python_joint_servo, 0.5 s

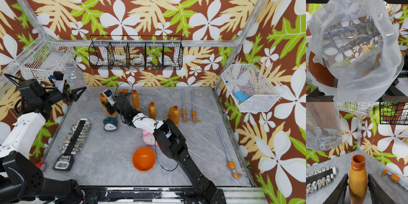R joints 47 141 113 21 -7 -2, 474 226 175, 59 80 -14, 81 -59 1, 46. L joints 19 86 72 -1 53 21, 448 316 332, 81 -56 -16, -58 -80 -16, 73. Camera -44 -58 800, 63 0 -78, 0 -100 0
right.servo_j([0.812, 2.466, 1.967, 0.373, -0.119, -0.040])
right.gripper.move(0.046)
left.servo_j([0.333, 1.508, 1.265, -0.011, 0.921, 0.368])
left.gripper.move(0.073)

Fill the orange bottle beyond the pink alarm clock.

right.servo_j([0.815, 2.360, 1.790, 0.427, -0.104, -0.033])
right.gripper.move(0.080)
left.servo_j([0.249, 1.449, 1.327, -0.008, 0.961, 0.216])
left.gripper.move(0.061)
